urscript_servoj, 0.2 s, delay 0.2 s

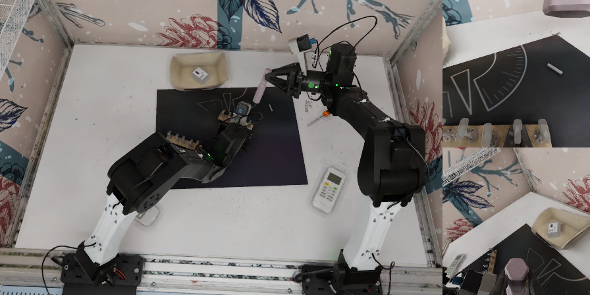R joints 5 123 87 10 -70 3, 500 -103 189, 22 96 -15, 84 -26 -47, 19. L joints -45 130 66 37 -21 -11, 440 -42 28, 85 -32 -43, -36 -93 0, 5. Camera -41 17 891, 42 0 -91, 5 -100 2
servoj([0.0863, 2.1470, 1.5221, 0.1692, -1.2239, 0.0520]) # right
rq_move(202) # right
servoj([-0.7833, 2.2651, 1.1526, 0.6405, -0.3703, -0.1867]) # left
rq_move(241) # left

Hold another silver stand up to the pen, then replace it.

rq_move(237) # right
servoj([-0.8205, 2.1509, 1.3379, 0.2863, -0.4185, -0.1983]) # left
rq_move(251) # left
